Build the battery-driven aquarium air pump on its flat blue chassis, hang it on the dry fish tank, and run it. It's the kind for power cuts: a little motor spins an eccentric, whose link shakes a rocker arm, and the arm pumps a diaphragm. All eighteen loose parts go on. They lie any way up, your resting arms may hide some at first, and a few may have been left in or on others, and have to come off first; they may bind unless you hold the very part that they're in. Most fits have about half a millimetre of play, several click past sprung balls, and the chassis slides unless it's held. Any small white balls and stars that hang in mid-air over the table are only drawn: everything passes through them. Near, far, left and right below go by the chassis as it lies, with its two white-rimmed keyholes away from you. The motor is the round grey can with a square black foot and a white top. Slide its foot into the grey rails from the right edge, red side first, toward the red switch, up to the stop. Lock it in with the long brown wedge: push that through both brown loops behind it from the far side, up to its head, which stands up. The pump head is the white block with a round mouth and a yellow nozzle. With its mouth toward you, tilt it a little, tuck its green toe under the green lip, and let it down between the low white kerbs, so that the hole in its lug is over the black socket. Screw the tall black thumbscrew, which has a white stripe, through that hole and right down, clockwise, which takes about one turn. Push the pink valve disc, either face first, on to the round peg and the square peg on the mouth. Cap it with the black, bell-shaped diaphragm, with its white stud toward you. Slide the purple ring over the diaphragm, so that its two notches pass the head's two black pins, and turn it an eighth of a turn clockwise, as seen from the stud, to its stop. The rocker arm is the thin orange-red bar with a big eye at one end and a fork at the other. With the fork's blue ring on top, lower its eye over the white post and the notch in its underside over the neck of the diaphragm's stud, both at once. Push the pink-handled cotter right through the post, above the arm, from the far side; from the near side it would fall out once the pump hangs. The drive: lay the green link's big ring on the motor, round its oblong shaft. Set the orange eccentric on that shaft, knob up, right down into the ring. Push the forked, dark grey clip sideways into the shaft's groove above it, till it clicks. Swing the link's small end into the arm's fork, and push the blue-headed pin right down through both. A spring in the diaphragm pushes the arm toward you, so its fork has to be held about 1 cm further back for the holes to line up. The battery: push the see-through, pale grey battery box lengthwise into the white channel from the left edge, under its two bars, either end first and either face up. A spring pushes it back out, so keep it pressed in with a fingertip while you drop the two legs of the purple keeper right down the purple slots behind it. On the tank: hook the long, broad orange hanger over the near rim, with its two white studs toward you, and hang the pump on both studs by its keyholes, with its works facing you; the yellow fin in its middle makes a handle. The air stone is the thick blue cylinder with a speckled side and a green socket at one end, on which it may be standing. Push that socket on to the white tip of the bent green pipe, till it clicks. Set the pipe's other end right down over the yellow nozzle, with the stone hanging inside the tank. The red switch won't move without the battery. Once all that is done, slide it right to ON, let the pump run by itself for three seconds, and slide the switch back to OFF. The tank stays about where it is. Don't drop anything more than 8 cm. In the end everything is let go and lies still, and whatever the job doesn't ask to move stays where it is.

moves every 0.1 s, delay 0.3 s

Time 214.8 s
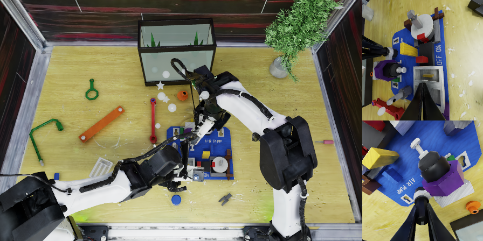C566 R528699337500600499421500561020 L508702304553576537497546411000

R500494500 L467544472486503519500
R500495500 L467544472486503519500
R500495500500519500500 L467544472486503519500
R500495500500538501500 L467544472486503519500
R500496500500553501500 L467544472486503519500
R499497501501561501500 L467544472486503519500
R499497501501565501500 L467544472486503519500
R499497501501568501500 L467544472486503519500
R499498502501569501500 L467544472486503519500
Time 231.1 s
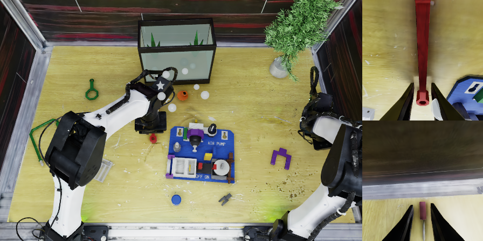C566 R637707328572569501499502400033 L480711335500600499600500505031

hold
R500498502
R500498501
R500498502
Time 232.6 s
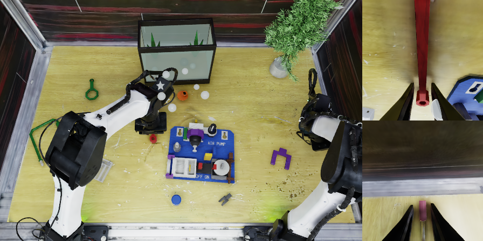C566 R636710328571571500500500400033 L480711335500600499600500505031

R500500500500500500495 L501500500500500500492
R500500500500500500495 L501500500500500500492
R500500500500500500495 L500500500500500500492
L501500500
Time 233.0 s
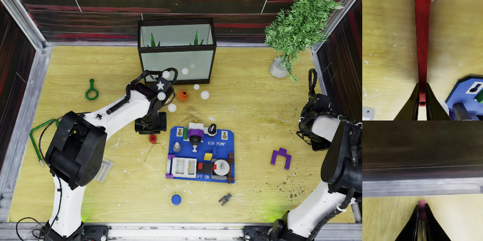C566 R636710328570571500500500400012 L480711335500600499600500505009

L501500500
L500500501
L500500501
R500491499 L499490499
R500483499 L498480497499499500492
R494480505502494501490 L502466497501508499492
R489478512505489502490 L507454497504518497492
R480481519506481503490 L517447496507533496492
R472489521505475504490 L523445493509544495492
R458495526503465505490 L526452491508550496492
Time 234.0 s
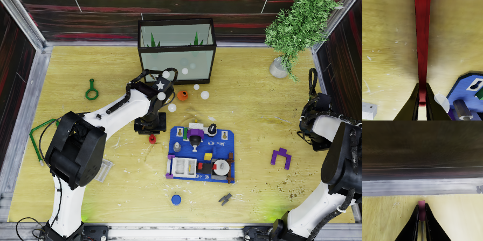C566 R636708328570571500501499400012 L480709334499600497600501502009

R449495531503457505490 L524459488506552498492
R444493532504453503490 L522465488505552500492
R442491533506451502490 L522468487505552500492
R441491530507451499490 L522471486505552500492
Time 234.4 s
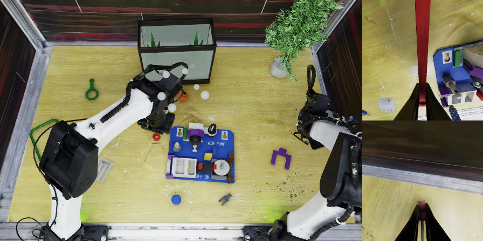C566 R628706332565574517525501403012 L488696331503600503593498464009

R440490527507450498490 L521473486504552501492
R440490523508452496490 L521476486504553501492
R440489520509453495490 L521480486503552502492
R447490516510459495490 L520490485501551503492
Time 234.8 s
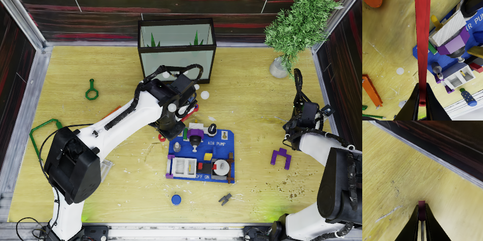C566 R614706337550576540560502420012 L495691327504600504569500428009

R453491513509465496490 L520497485500549504492
R467494512509475497490 L517510488498540506492
R476497510508482499490 L515518491497532506492
R484502507506489500490 L509522496497520505492
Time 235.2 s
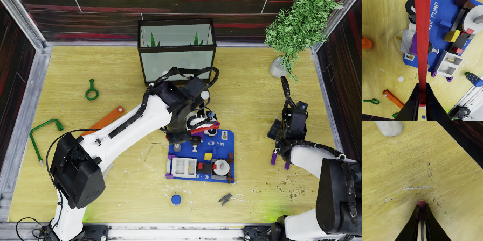C566 R596708340528575560590501457012 L504684322506600504520503402009

R488509504504492501490 L504522500498512503492
R490508502502494501490 L501513502500506501492
R492504501503495501490 L500506503501504499492
R492501501503496501490 L500504503
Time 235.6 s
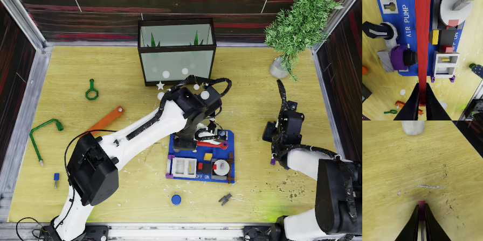C566 R590709342520572566596500471012 L508690318501600500490500400009

R492501501503496501490 L501501503
R492501501502496501490 L501499503
R492501500502496501490 L501499502
R493500500502497502490 L500499502
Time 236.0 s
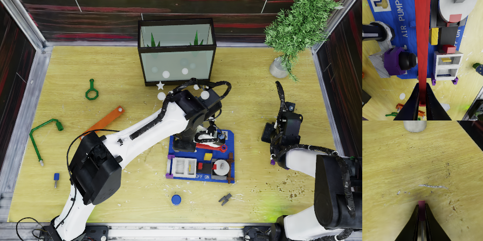C566 R590710342520572566596499472012 L508693318500600499487499401009

R495500500
R497500500
L500498500
L500498500
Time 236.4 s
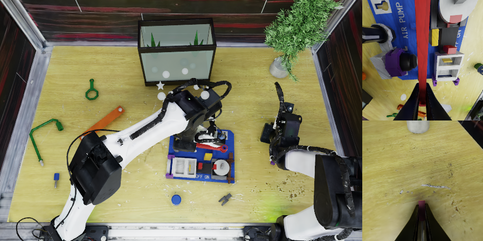C566 R589710342518571568597500475012 L509693318501600500486500401009

L500498500
L500498500
L500498500
hold
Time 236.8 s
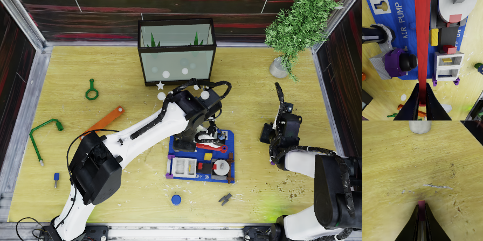C566 R588710342516571569597502476012 L509693318501600500485500401009

L500498500
hold
hold
hold
hold
L500498500
L500498500
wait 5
R501500500499500499524
R500500500499500499524
R500500500500500499518
hold
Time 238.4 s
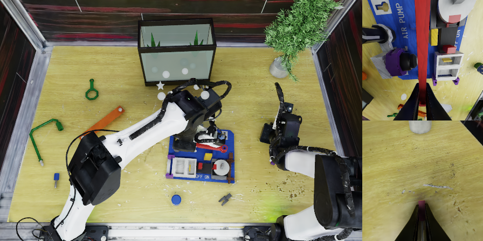C566 R588710342516571569597502476012 L509693318501600500485500401009

hold
R501499501
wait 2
R500495497499500501500
R499491492497500502500
R499489490487499504500
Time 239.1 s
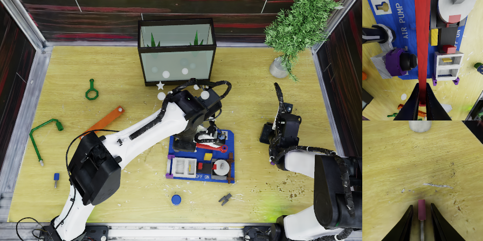C566 R588711342516571568597501476034 L509693318501600500485500401009

R498489491478498505500
R498487497473498507500
R498487497469498508500
R500495489467499508500
R499504482465499509500
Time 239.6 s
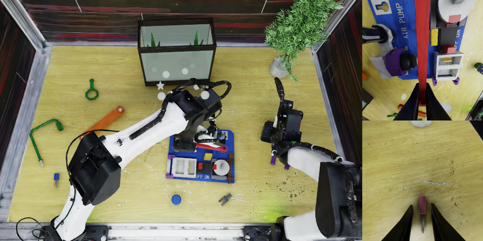C566 R587707342514578561597500476034 L509693318501600500485500401009

R498508475467499509500
R497505476469500508500
R497503478473500508500
R498502481475500508500
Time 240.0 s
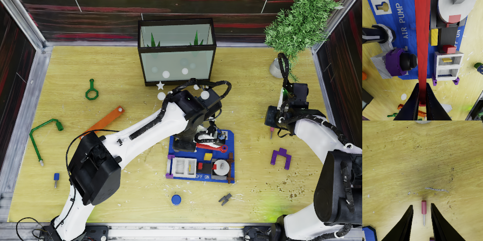C566 R588701346510591541597500477034 L509693318501600500485500401009

R499504483478500507500
R499506485479501507500
R499510488482501506500
R499513492485501505500
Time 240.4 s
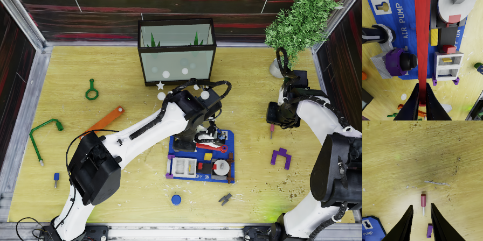C566 R587702344505598519597500477034 L509693318501600500485500401009

R500509492489501504500
R500504492492500504500
R500498493495500503500
R500497496496501503500
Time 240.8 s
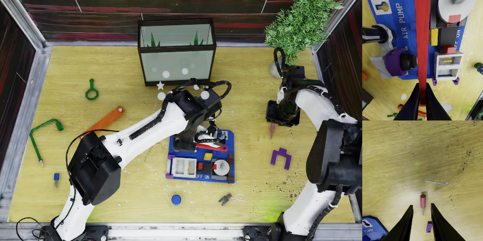C566 R587705343502600506597499476034 L509693318501600500485500401009

R500497497497501503500
R500497497497501503500
R500499496497501503500
R499501496497500502500
